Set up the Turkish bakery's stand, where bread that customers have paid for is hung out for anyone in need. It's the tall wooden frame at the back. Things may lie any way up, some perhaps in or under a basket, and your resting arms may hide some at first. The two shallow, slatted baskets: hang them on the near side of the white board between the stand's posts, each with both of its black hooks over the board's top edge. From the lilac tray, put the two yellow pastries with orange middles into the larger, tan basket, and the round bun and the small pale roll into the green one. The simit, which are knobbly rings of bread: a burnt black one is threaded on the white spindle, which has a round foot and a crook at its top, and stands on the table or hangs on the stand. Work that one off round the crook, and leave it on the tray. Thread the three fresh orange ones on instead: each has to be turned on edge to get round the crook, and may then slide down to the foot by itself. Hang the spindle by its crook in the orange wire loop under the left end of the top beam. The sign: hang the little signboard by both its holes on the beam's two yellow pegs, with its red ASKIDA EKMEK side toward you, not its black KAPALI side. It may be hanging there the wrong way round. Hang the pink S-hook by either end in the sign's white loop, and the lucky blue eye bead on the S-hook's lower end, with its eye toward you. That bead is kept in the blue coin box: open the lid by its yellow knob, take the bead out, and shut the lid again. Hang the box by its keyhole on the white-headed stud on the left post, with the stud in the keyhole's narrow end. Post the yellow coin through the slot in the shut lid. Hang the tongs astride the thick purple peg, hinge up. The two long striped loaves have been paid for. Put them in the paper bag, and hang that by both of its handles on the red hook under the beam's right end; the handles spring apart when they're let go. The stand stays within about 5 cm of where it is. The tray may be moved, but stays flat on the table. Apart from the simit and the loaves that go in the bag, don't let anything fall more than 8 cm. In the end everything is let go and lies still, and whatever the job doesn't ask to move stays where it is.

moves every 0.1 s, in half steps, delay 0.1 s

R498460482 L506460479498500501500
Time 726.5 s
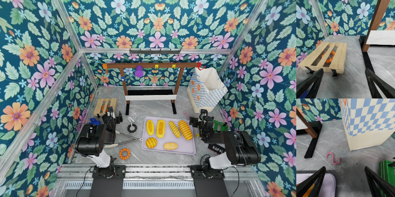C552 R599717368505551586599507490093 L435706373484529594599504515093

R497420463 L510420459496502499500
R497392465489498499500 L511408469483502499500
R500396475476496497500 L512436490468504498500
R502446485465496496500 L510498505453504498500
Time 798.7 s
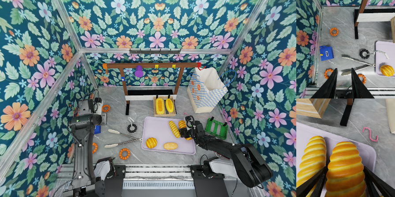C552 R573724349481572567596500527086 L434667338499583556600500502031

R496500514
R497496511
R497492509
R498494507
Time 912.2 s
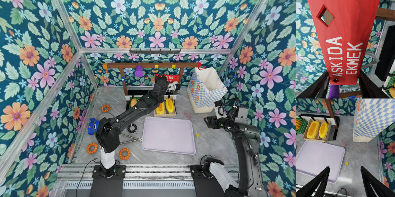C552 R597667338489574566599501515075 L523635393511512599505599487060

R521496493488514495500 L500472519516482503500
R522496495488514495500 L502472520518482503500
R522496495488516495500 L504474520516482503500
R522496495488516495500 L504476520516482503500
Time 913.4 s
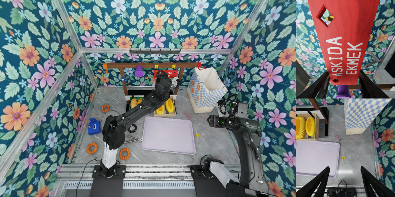C552 R603668337500582557600500500075 L522630397495501600499600499060

L503496501
L500494500
L498494501
hold
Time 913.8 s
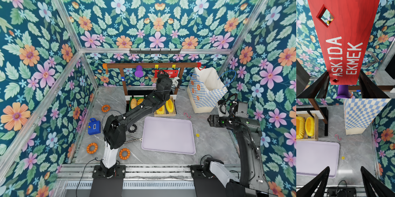C552 R603668337501582557600500500075 L522630397495500600500600500060

hold
L498504501
L500504500
L500504500
L500504500
L500504500
L497502505
L495498510499500498500
L494496514
L493494517
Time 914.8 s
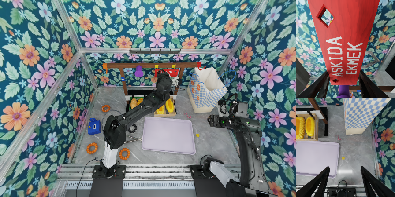C552 R603668337501582557600499500075 L522629397495499600501600501060

L492500515
L495504510
L502508506
L504508505
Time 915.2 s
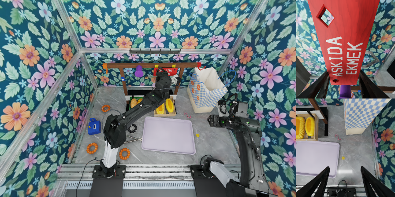C552 R603668337501582557600499500075 L521627399493498600501600502060

L504506505
L504506505
L504506505
L503504503
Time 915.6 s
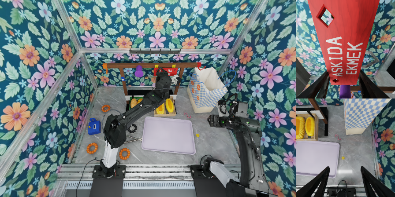C552 R603668337501582557600499500075 L521628399494499600501600501060

hold
hold
hold
hold
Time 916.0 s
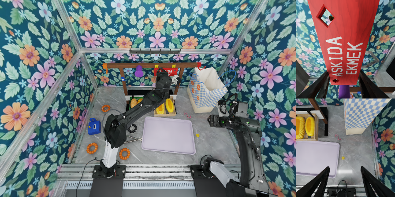C552 R603668337501582557600499500075 L522629400495500600501600500060

L497498505502498499500
L499498511
L498500515
L499500517
L499500517
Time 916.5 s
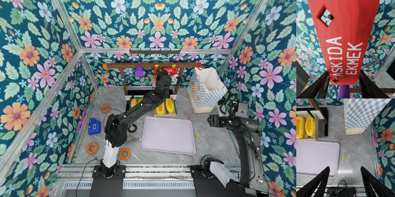C552 R603668337501582557600499500075 L521629401494499600502600501060

L501498516504500499500
L501498510
L500498506
L501496502
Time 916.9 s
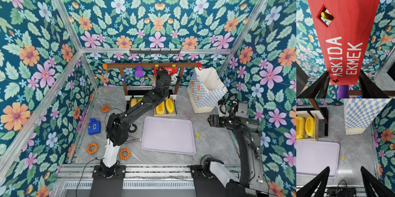C552 R603668337501582557600499500075 L521629403494499600502600501060

L501494502
L498494501
L498494501
L498494501
L500496500
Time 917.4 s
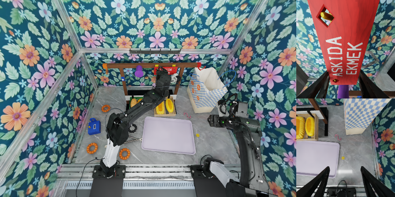C552 R603668337501582557600499500075 L521629404494499600502600501060

hold
hold
hold
L500502506
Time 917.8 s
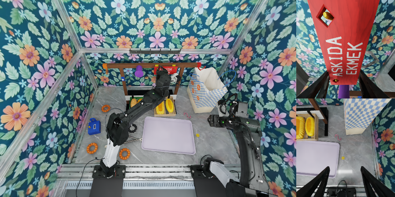C552 R603668337501582557600499500075 L522628404494498600502600502060

L500504513
L498504520
L498504521
L500502519
